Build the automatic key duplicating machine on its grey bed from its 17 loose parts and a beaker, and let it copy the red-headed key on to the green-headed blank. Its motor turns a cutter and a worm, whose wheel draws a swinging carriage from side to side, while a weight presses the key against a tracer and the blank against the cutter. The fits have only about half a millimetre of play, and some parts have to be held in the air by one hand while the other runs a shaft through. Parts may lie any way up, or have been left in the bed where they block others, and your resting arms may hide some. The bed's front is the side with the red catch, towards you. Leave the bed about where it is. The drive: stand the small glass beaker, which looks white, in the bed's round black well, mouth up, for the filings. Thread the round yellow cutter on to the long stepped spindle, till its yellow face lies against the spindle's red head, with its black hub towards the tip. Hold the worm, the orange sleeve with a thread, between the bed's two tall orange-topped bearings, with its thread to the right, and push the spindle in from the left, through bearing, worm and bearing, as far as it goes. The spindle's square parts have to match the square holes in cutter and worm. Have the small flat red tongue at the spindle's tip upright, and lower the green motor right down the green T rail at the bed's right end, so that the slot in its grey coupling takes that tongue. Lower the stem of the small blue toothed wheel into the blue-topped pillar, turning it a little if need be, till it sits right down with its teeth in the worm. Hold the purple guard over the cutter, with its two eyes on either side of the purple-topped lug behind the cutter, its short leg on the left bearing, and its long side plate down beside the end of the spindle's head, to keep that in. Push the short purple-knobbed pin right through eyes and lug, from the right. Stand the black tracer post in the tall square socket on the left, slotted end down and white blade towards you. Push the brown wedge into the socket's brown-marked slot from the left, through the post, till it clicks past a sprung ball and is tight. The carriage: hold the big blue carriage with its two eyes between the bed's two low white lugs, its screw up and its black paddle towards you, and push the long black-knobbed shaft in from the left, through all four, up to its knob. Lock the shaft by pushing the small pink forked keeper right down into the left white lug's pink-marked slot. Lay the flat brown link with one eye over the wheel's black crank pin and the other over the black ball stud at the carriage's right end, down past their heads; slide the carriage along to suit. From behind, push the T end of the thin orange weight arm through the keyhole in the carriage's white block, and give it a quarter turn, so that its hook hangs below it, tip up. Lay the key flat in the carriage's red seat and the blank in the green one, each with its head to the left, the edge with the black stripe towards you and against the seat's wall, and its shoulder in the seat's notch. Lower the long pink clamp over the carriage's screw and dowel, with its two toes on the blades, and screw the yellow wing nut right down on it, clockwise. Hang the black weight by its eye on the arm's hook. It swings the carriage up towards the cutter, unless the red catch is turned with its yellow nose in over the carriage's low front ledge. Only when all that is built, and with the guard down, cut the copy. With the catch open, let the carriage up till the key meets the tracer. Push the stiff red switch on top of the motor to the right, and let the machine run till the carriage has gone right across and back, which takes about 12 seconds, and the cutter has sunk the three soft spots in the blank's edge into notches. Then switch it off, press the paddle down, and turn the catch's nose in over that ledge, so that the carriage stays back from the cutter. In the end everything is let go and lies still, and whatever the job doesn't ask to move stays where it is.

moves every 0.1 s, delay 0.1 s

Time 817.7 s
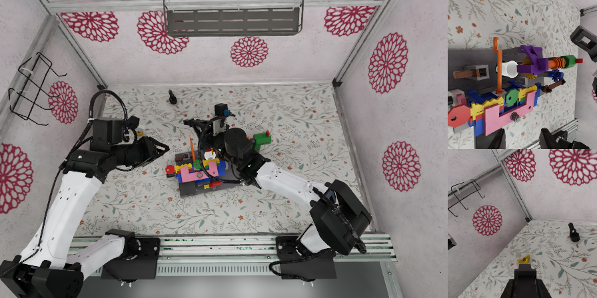C564 R474656350428510569565544562014 L451667329560568542573432506030

R482536517474508479490 L483528499503528508500
R488537511475508479490 L484527497504530505500
R492536506476508479490 L485525495505531503500
R498535501479507481490 L485522495506531499500
R501531499482506483490 L485521494507531496500
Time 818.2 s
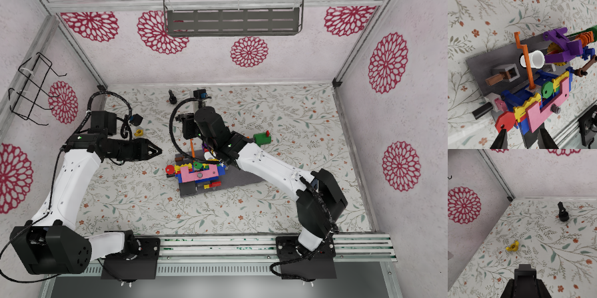C564 R464659357437537569577542547014 L442678333562574527579441480027

R506532496483506483490 L486520494509530493500
R509531495484506483490 L487518493510528490500
R510530492483506483490 L488516494512526488500
R511529490483506482490 L488514495513524486500
R516529486482507479490 L489513497516522484500
